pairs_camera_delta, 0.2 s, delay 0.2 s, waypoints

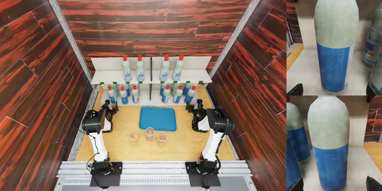R 416 56 983, -1 -74 68, 100 1 3, 81. L -272 64 996, -3 -72 69, 100 -4 1, 83. Camera 902, -1 -63 -78

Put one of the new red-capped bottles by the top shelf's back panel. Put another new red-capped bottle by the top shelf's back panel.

R: position x=-2 y=-11 z=+3 rotation rx=+2.7 ry=+1.3 rz=-1.1 grip=-1 | L: position x=-1 y=-14 z=+0 rotation rx=+3.7 ry=+0.5 rz=+1.4 grip=-1
